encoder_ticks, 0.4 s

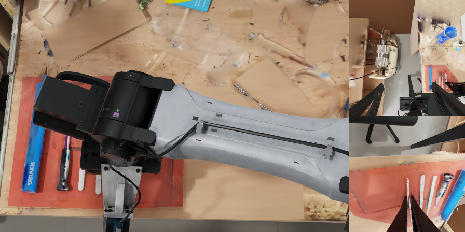R joints 73 152 140 -65 -4 -105, 148 138 17, 0 23 -97, 2 97 23, 8. L joints 12 76 97 -83 6 11, 273 442 306, 48 0 -88, -1 -100 0, 95. Camera 0 8 702, 30 7 -95, 2 -100 -7
2883,3772,3638,1305,2007,849,8,2188,2911,3149,1103,2118,2178,95

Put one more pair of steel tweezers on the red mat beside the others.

2884,3770,3644,1295,2006,849,21,2188,2911,3149,1103,2118,2178,95
